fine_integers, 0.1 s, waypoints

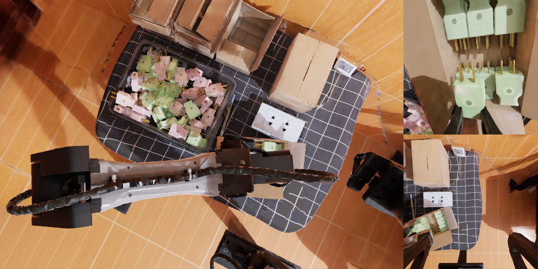R 278 -268 306, 47 1 -88, 1 -100 -1, 93. L 220 -51 85, 27 1 -96, -93 -25 -26, 23. Camera 149 -1 784, 11 6 -99, 45 -89 0
27843,-26830,30583,-30362,-129,-7530,9313,22012,-5143,8525,-23278,18088,-3072,2346

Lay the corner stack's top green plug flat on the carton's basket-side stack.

27838,-26825,30587,-30361,-135,-7528,9320,21142,-5188,5744,-23483,17949,-2679,1204
